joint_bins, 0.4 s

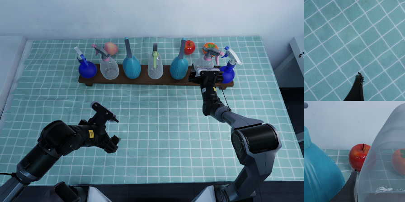R joints 10 111 -53 15 -44 -10, 515 -241 156, 98 -1 -19, -1 -100 -2, 82. L joints -38 65 -63 -2 69 -2, 193 135 234, 29 -26 -92, -61 -79 3, 71. Camera 22 -18 857, 43 1 -90, -1 -100 -2

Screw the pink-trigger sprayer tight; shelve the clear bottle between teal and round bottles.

127 135 121 131 128 126 107 128 128 128 128 128 128 185
